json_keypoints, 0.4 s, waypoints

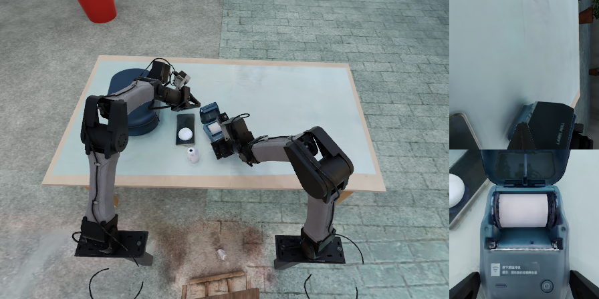R 378 -34 34, 59 35 -73, 52 -86 0, 92. L 517 78 82, 20 -79 -58, -16 -62 77, 0. Camera -132 -27 843, 51 -1 -86, 2 -100 2
{"right": {"points": [307.7, -76.4, 121.5, 349.4, 13.9, 34.1, 407.2, -81.7, 34.3]}, "left": {"points": [492.4, 172.5, 152.4, 515.1, 72.0, 90.0, 518.4, 84.3, 74.6]}}

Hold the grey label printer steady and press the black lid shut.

{"right": {"points": [307.7, -76.4, 122.3, 350.5, 12.1, 35.3, 405.8, -78.8, 35.1]}, "left": {"points": [492.3, 172.4, 152.5, 515.1, 71.9, 90.2, 518.5, 84.5, 74.5]}}
